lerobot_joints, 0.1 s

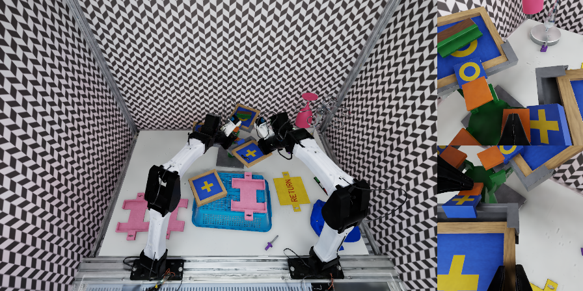R joints 19 104 99 -48 -7 -10, 449 -128 213, 52 30 -80, 51 -86 1, 12. L joints -25 124 110 -23 25 19, 515 -13 195, 48 -69 -55, -83 -56 -2, 0. Camera -107 58 905, 63 1 -78, -1 -100 -1
{"right_j1.pos": 19.1, "right_j2.pos": 104.5, "right_j3.pos": 99.4, "right_j4.pos": -47.9, "right_j5.pos": -6.9, "right_j6.pos": -9.8, "right_grip.pos": 13, "left_j1.pos": -24.7, "left_j2.pos": 123.6, "left_j3.pos": 109.5, "left_j4.pos": -22.6, "left_j5.pos": 24.8, "left_j6.pos": 18.8, "left_grip.pos": 0}

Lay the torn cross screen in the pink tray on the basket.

{"right_j1.pos": 18.3, "right_j2.pos": 103.0, "right_j3.pos": 98.1, "right_j4.pos": -48.3, "right_j5.pos": -7.7, "right_j6.pos": -10.1, "right_grip.pos": 0, "left_j1.pos": -25.0, "left_j2.pos": 124.0, "left_j3.pos": 109.3, "left_j4.pos": -23.3, "left_j5.pos": 24.7, "left_j6.pos": 18.4, "left_grip.pos": 0}
